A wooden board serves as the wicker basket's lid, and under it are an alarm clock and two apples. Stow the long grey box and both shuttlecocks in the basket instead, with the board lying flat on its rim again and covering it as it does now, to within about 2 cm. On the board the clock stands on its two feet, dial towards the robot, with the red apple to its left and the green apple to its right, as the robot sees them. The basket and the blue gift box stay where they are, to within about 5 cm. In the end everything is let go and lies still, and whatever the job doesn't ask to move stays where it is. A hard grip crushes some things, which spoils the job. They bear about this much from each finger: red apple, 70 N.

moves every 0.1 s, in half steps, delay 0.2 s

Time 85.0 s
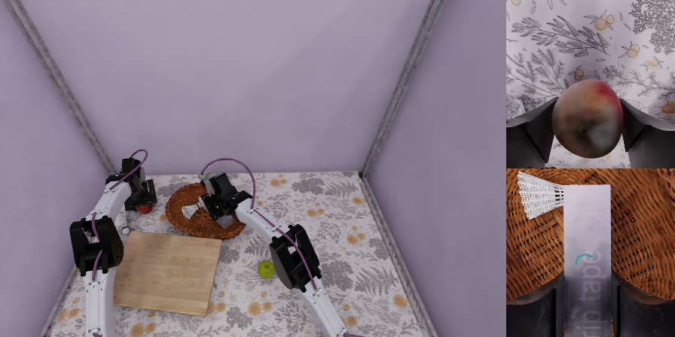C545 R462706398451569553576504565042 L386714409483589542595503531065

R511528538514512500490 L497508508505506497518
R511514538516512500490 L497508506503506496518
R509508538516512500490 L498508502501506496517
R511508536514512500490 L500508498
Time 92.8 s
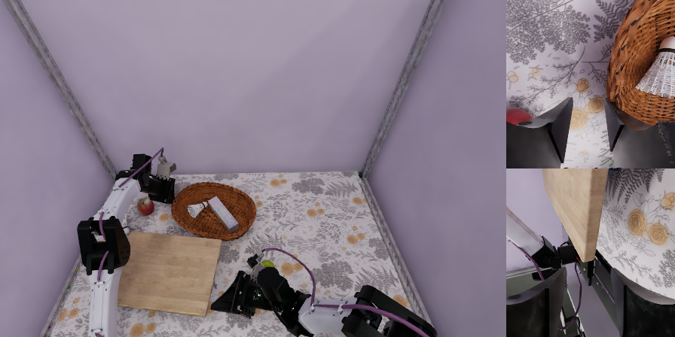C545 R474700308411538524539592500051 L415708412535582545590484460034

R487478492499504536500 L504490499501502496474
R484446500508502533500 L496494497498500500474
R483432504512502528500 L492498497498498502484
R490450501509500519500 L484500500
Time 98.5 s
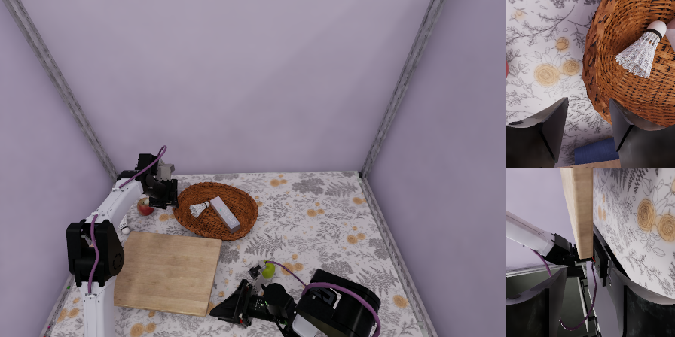C545 R472700306406522526521598495051 L420699399518588544598485489047

L500492500
hold
L502504500
hold
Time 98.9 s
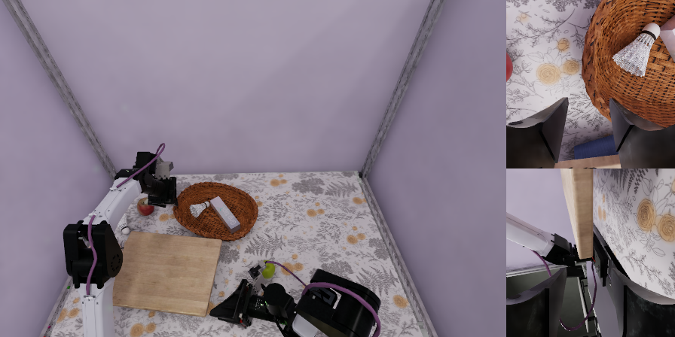C545 R472700306406522526521598495051 L420696399518587545598486489047

hold
hold
L499502504
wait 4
L498504502
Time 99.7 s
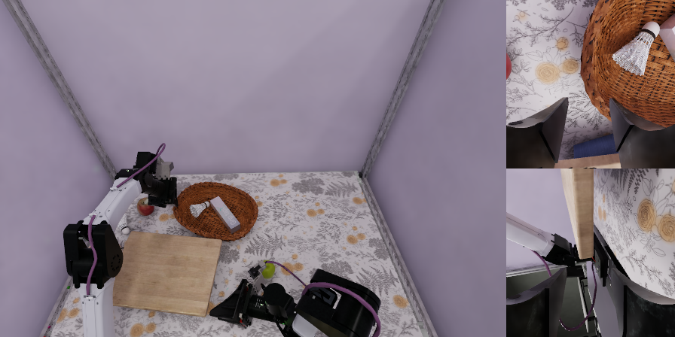C545 R472700306406522526521598496051 L420696399518587545598486488047

L498506500
L500506500
L503522508
L508536515
L509552523
L512564532
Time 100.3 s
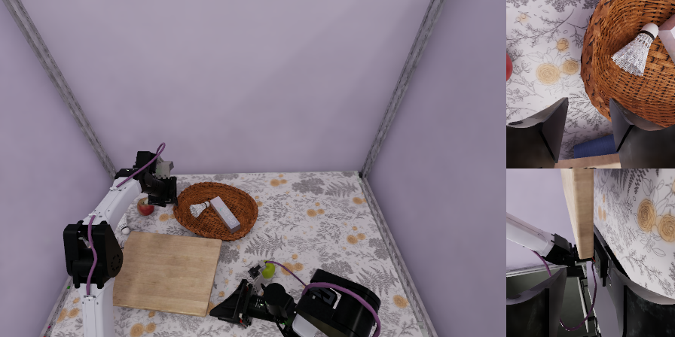C545 R472700306406522526521598496051 L420696399518587546598486488047

L513570536
L513566538
L510544530
L505526523
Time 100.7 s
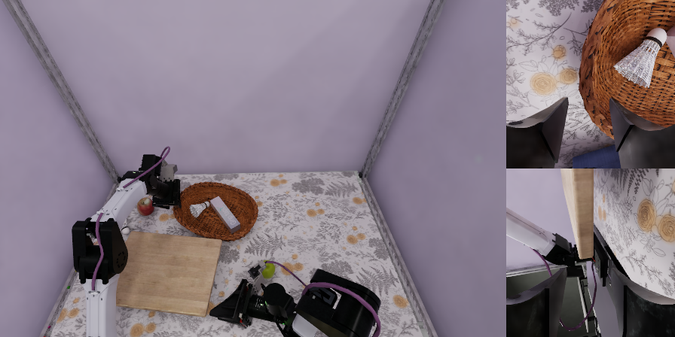C545 R472700306406522526521598496051 L422704402518588543598485488047

L502512516504498501491
L502508514504498501491
L500508512504498501493
L501512510
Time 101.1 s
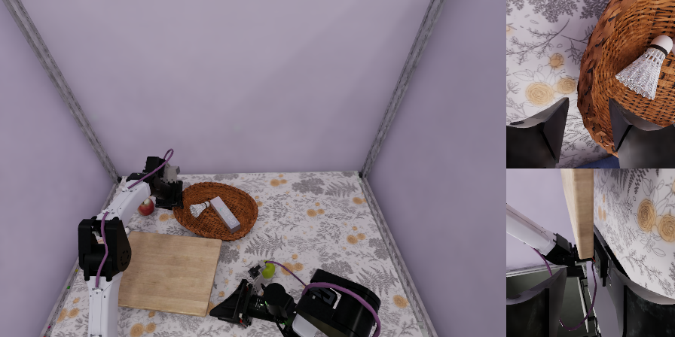C545 R472700306406522526521598496051 L422706404518588544598486488039

L501512508
L501514504
L502514498498500500488
L501508496498500500488
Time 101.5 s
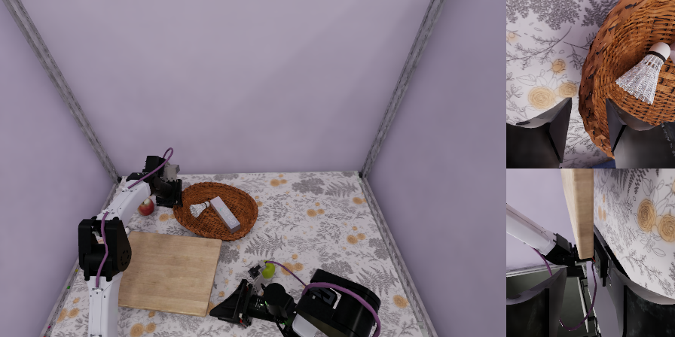C545 R472700306406522526521598496051 L422706406518587546598486489039

L501502496498500500465
L499500496498500500473
L499500496498500500484
L503498492498504498494
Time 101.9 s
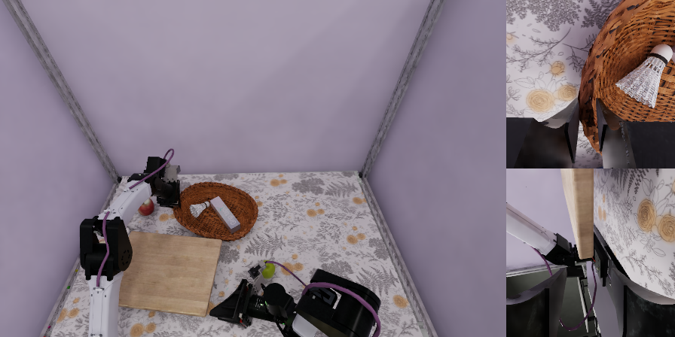C545 R472700306406522526521598496051 L422708406516587547599487490008

L496494485498498498494
L491494477498494498494
L484494470498490498494
L481494463496486497494
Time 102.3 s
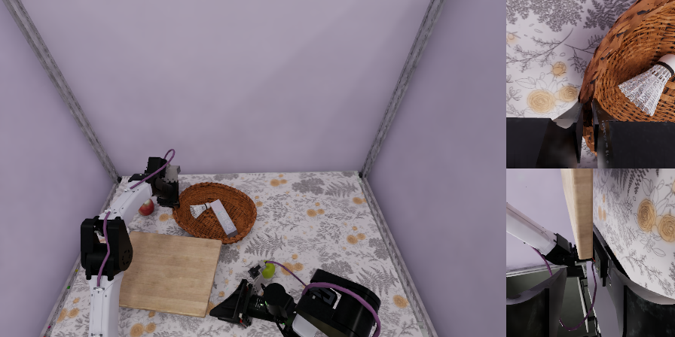C545 R472700306406522526521598496051 L422708406516587547599487490008

L473494458494482497494
L468494453492480499494
L465494449490478499494
L463494446490478501494
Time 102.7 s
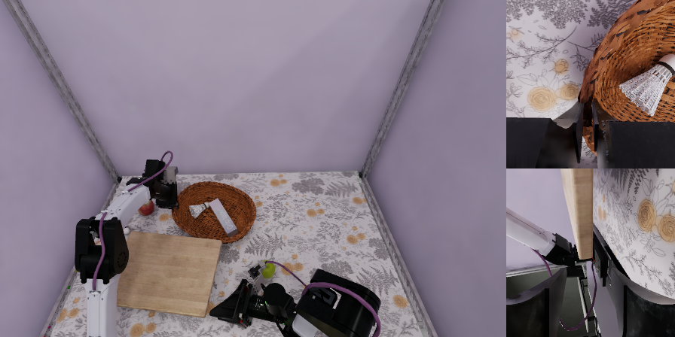C545 R472700306406522526521598496051 L421708405515585550599486494008

L461492446490478501494
L461492448490480501494
L464492455492482501494
L467490459492484501494
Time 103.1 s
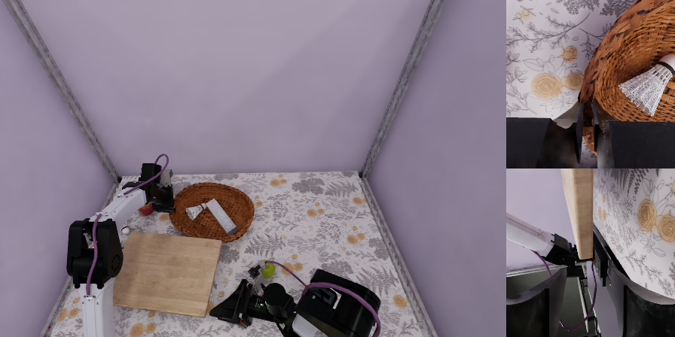C545 R472700306406522526521598496051 L418708400512586551599485502008

L467490459494484501494
L467488459494484503494
L467488461494486503494
L470490466492488503494
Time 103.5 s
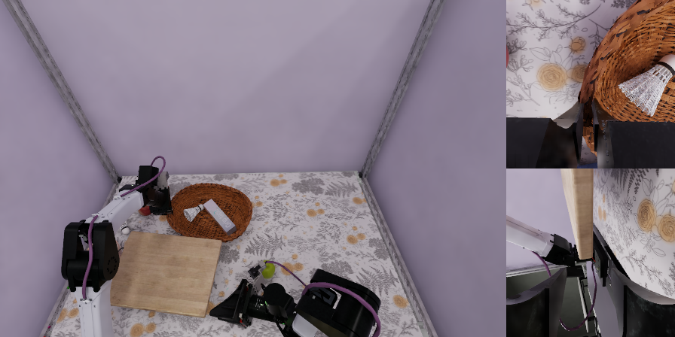C545 R472700306406522526521598496051 L416708398510586551599485507008

L476492472494490501494
L476492472494492501494
L478492473494492503494
L478492473494492503494
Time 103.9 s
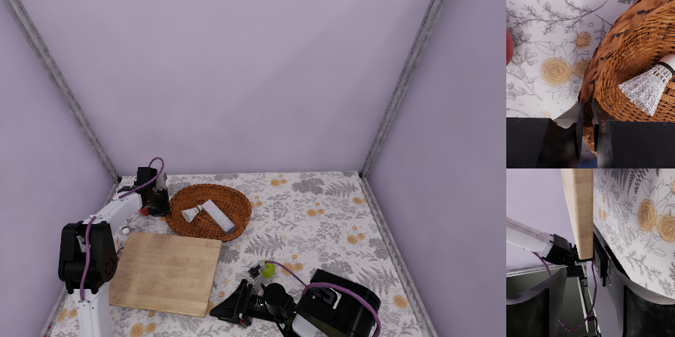C545 R472700306406522526521598496051 L415708397508586551598485509008

L478492473494494503494
L477492475494494503494
L479492477494494503494
L486492484494496501494
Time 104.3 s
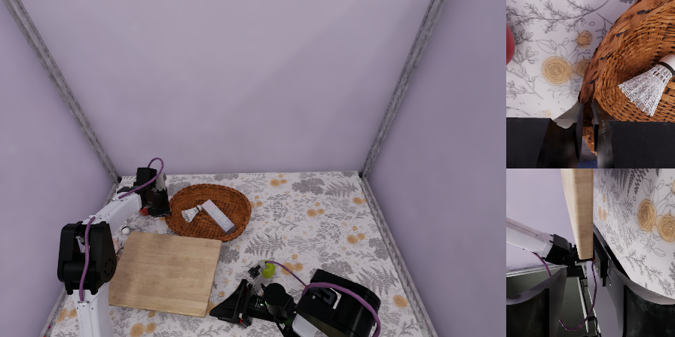C545 R472700306406522526521598496051 L415708396508586551598485510008

L493492489
L501492494
L502492498
L504492501
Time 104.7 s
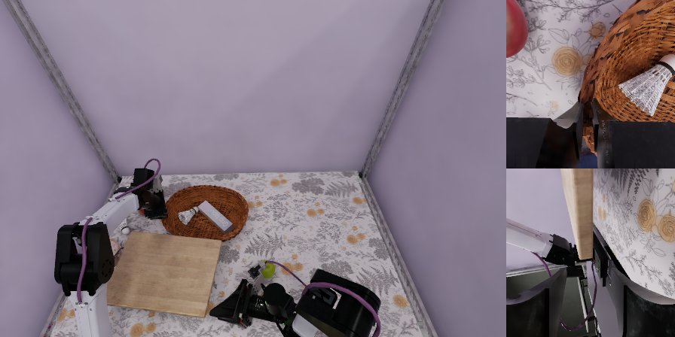C545 R472700306406522526521598496051 L412708394505588548598486515008

L504492501502506500494
L506492503502506500494
L506492503504506499494
L505492505504506499494
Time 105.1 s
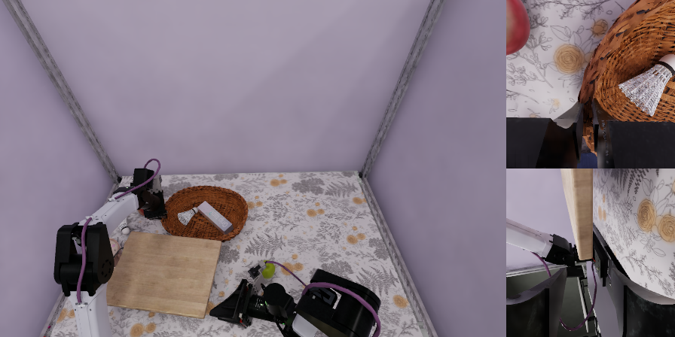C545 R472700306406522526521598496051 L412708393504588547598487516008

L505492507504504499494
L505492509
L507494509
L505494509
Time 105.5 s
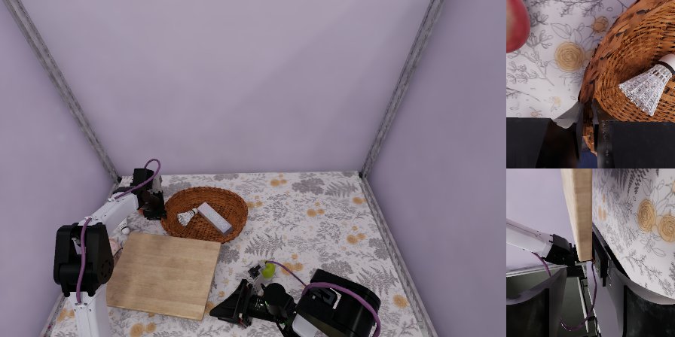C545 R472700306406522526521598496051 L412708392504588547598488515008

L503496505504502499538
L500500502504502499538
L496502501504498499532
L492514503502492502500
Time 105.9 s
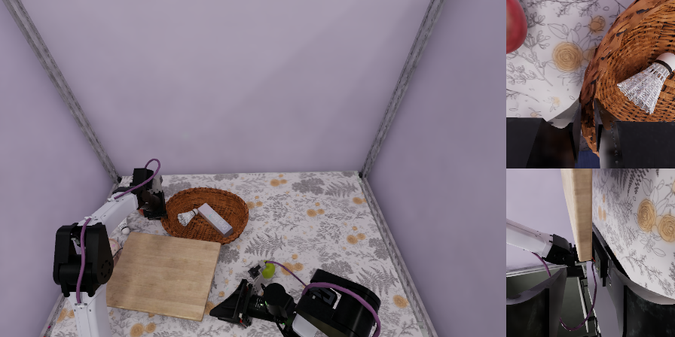C545 R472700306406522526521598496051 L413706392508588548598486510043

L487498492500490502500
L487478480499490504500
L486450468499490504500
L483432459499488504500
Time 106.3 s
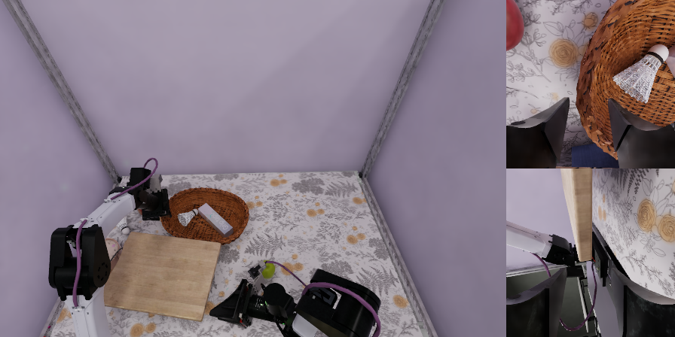C545 R472700306406522526521598496051 L413704390510587548598484508045

L486458470497488504500
L487494480494488503500
L459522490485482504500
L430532492477476507500
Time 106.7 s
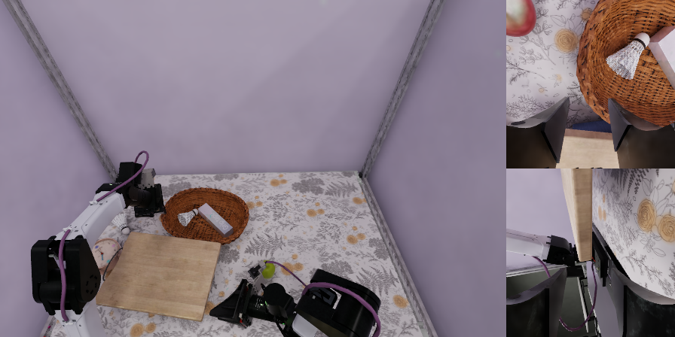C545 R472700306406522526521598496051 L412690386510585553598484507045

L426528498477476507500
L412526508477472509500
L410538506473472508500
L403548501468472510500
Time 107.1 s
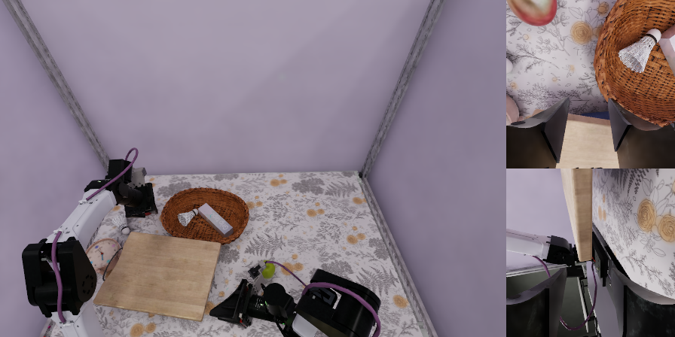C545 R472700306406522526521598496051 L403687384507587549598485514045

L420552497470474510500
L418566495468474512500
L422578495468474512500
L419584499468472512500
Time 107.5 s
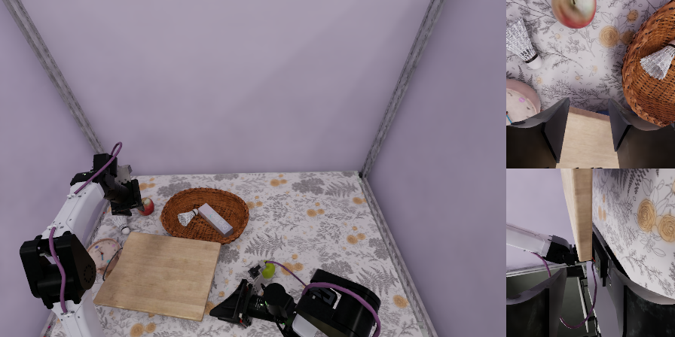C545 R472700306406522526521598496051 L392687384502591542596487523045

L422584497470472512500
L432582495472474512500
L446574499476478513500
L455570502478480511500
